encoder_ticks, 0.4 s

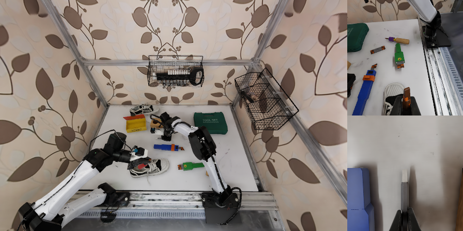R joints 36 133 103 -44 -13 -47, 386 30 29, 8 35 -93, 99 -9 5, 9. L joints -31 52 46 -42 48 45, 139 80 236, 1 -87 -50, -100 3 -7, 8. Camera -123 -57 912, 63 1 -77, 1 -100 -1
2460,3559,3223,1544,1897,1509,9,1699,2636,2570,1566,2592,2555,8

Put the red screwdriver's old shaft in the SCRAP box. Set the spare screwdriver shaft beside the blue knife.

2461,3564,3211,1561,1908,1521,26,1699,2636,2570,1566,2592,2555,0
